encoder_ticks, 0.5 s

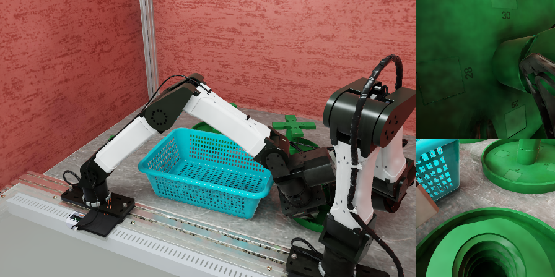R joints -25 77 15 -5 -63 -61, 231 -250 55, 53 72 -44, 78 -62 -7, 39. L joints -81 137 106 -31 -22 -94, 160 -234 21, 44 -35 -83, 22 -85 48, 7. Camera -559 -265 618, 80 35 -49, 40 -92 -1
1768,2927,2216,1988,1337,1358,39,1132,3608,3248,1695,1799,981,7

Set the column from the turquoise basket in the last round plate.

1730,2994,2159,2108,1294,1314,0,1133,3629,3237,1677,1804,981,6
